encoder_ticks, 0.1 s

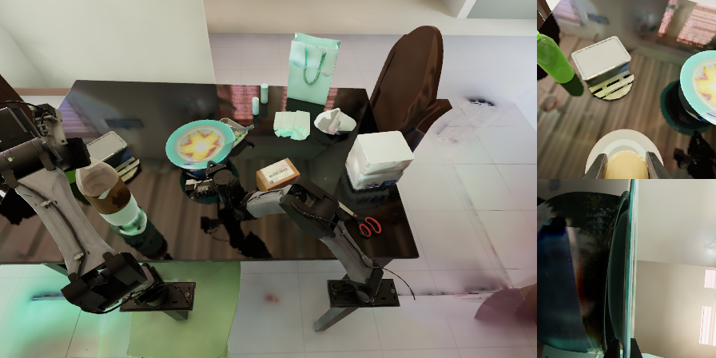R joints 58 134 85 40 30 -89, 406 174 122, 88 45 -15, 11 11 99, 7. L joints 38 70 96 -70 18 13, 263 456 356, 71 19 -68, 30 -95 5, 29. Camera -193 4 897, 57 -3 -82, -2 -100 2
2703,3571,3013,2507,2385,1041,7,2482,2847,3136,1252,2248,2191,29

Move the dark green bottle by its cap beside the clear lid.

2706,3539,3010,2519,2388,1033,0,2487,2833,3162,1283,2263,2195,14
